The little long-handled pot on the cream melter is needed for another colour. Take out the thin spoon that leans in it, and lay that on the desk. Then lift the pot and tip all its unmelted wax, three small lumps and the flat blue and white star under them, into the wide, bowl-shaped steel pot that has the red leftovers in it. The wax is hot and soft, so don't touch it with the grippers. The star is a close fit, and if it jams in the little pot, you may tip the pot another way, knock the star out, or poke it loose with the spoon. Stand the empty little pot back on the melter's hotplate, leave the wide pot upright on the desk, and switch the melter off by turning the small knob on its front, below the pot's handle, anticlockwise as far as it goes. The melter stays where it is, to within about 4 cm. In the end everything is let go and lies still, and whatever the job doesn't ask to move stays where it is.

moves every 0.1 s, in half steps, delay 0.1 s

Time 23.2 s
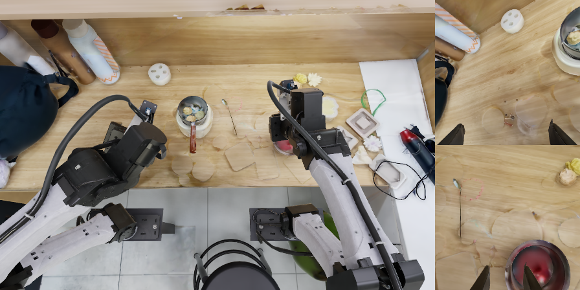C570 R545665328490581558598500518029 L450647312483563576586547481070

R555414495509498500500 L528524483524500520500
R536422501512496501500 L515516489522494514500
R537424499511494500500 L513514490522496514495
R541424494508496499500 L520516486524498515495
R555418495508498499500 L528524483526502519500
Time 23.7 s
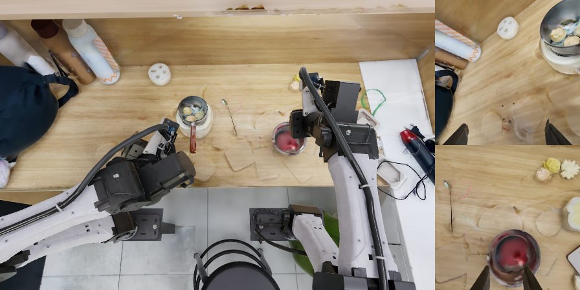C570 R557654325492582557599500513029 L458654308480554582578559480064

R538432501508496499500 L519516489523500512500
R539436500505496498500 L522512490525502511495
R544434495504498498500 L527514486524506515495
R557426496505500498500 L534524483524508520500
R539438500507498497500 L524514489523504512500
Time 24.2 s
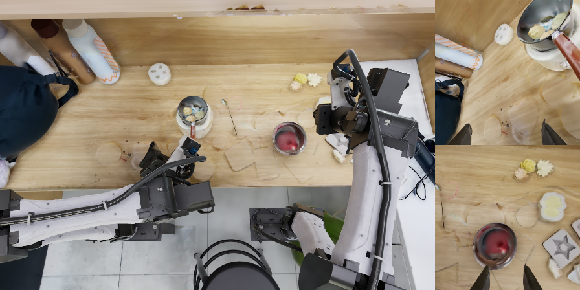C570 R569644323495583555600501508029 L466660304479544587566572480060

R538440501507498497500 L533518490524508513500
R538444496505498498500 L542522490523510516500
R535448500505500498500 L540520491521510517500
R516462502507496497500 L538512501517506508495
R502472504507494497500 L539504509514504498495
